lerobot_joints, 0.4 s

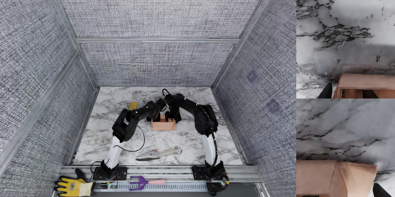R joints 27 128 101 -70 -5 25, 346 -114 20, -16 1 -99, 1 -100 -1, 71. L joints -40 126 96 -51 -10 -39, 367 35 17, 23 3 -97, 1 -100 -3, 40. Camera -124 72 881, 64 0 -77, 0 -100 0
{"right_j1.pos": 26.5, "right_j2.pos": 128.2, "right_j3.pos": 100.9, "right_j4.pos": -70.1, "right_j5.pos": -5.0, "right_j6.pos": 25.1, "right_grip.pos": 76, "left_j1.pos": -39.6, "left_j2.pos": 126.4, "left_j3.pos": 95.9, "left_j4.pos": -50.9, "left_j5.pos": -9.6, "left_j6.pos": -39.4, "left_grip.pos": 43}

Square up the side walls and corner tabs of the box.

{"right_j1.pos": 26.9, "right_j2.pos": 125.3, "right_j3.pos": 96.6, "right_j4.pos": -67.8, "right_j5.pos": -4.5, "right_j6.pos": 25.7, "right_grip.pos": 76, "left_j1.pos": -39.5, "left_j2.pos": 128.1, "left_j3.pos": 95.7, "left_j4.pos": -49.8, "left_j5.pos": -9.9, "left_j6.pos": -39.4, "left_grip.pos": 43}
